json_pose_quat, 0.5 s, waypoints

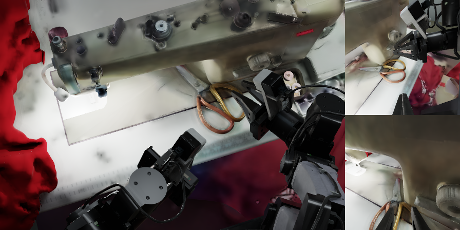R 280 -264 100, 86 44 -25, 44 -89 -6, 26. L 182 -127 163, 44 -79 -42, -87 -49 0, 0. Camera 19 -36 989, 27 -9 -96, -30 -95 0
{"right": {"position": [0.280, -0.264, 0.100], "rotation": [0.161, -0.774, -0.164, -0.589], "gripper": 0.026}, "left": {"position": [0.182, -0.127, 0.163], "rotation": [0.271, 0.727, -0.427, 0.465], "gripper": 0.000}}

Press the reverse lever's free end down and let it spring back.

{"right": {"position": [0.282, -0.262, 0.107], "rotation": [0.154, -0.764, -0.181, -0.600], "gripper": 0.025}}
